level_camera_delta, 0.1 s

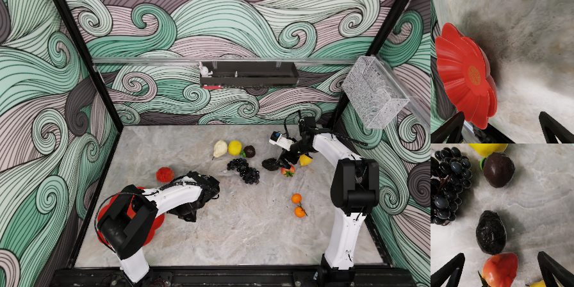R 291 794 593, -39 87 29, 52 -5 85, 94. L -163 803 340, -57 81 12, 82 58 -1, 94. Camera 883, 0 76 64, 100 0 0

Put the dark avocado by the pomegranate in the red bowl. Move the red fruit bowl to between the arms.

R491503493493492501500 L497496486492498507500
